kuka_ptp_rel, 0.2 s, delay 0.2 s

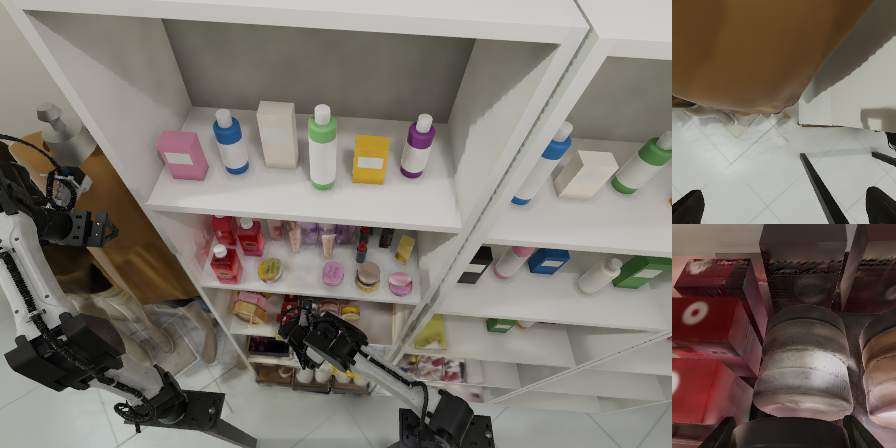R joints 59 189 105 36 39 40, 357 65 51, 81 11 -57, 9 -99 -7, 61. L joints 41 91 110 -88 19 37, 278 477 662, 47 -2 -88, -1 -100 2, 94. Camera -110 -46 1315, 57 2 -82, 7 -100 2

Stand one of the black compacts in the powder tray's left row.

R: PTP_REL {A1 0.01, A2 0.70, A3 0.80, A4 -0.12, A5 -0.15, A6 0.18}
R: GRIP(58.5)
